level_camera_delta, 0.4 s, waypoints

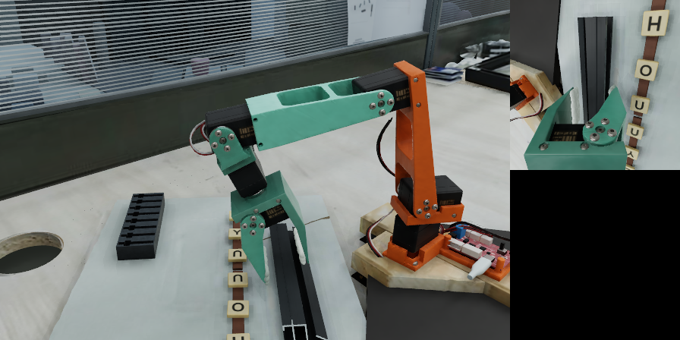R 21 246 355, 43 90 8, -90 43 -3, 27. Camera 298, 0 42 91, 100 1 0

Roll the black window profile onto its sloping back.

R499511499501499496496
